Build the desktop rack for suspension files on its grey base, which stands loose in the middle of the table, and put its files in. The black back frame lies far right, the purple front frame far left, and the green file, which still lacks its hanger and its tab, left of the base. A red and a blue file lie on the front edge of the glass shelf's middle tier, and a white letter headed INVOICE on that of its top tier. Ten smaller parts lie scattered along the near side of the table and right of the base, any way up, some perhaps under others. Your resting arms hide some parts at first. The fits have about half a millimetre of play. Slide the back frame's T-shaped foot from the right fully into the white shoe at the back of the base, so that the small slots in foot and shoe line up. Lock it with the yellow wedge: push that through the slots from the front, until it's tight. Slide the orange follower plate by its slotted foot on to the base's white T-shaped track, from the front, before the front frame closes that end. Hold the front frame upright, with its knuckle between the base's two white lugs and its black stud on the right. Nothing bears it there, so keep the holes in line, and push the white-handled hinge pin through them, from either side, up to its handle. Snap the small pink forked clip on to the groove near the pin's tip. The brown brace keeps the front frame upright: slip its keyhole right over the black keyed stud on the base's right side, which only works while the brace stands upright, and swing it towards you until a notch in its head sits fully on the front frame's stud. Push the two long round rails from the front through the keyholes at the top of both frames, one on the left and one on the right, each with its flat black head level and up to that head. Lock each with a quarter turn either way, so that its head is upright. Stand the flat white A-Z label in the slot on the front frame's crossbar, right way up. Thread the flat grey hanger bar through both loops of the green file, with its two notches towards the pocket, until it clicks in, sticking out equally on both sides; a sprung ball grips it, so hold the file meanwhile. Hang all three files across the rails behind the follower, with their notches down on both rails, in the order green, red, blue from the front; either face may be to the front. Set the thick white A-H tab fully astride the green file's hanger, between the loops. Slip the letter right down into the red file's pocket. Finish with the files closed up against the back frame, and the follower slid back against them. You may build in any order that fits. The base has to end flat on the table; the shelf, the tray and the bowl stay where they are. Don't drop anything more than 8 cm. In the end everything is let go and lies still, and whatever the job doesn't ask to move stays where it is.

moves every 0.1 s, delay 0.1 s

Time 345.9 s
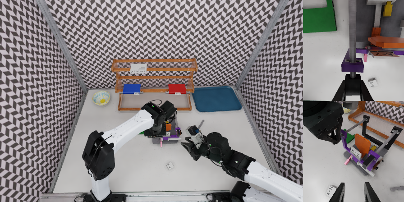C549 R533675339437551558570506571032 L499683351497599516600502503022

L500500511
L500500510
L500500509
L500500508
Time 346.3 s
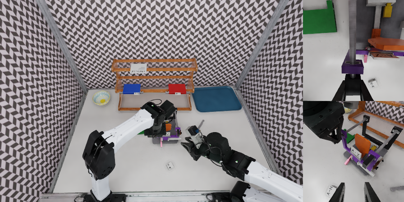C549 R533675339437551558570506571032 L499683351498599516600502503022

L500500507
L500499507
L500500507
L501499506
L501499503
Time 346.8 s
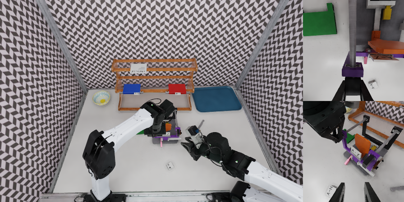C549 R533675339437551558570506571032 L498683353498599517600502502022

hold
hold
hold
L501499498
L501499498
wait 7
L510498500501502492490
L520497502502504484490
L521496502502504478490
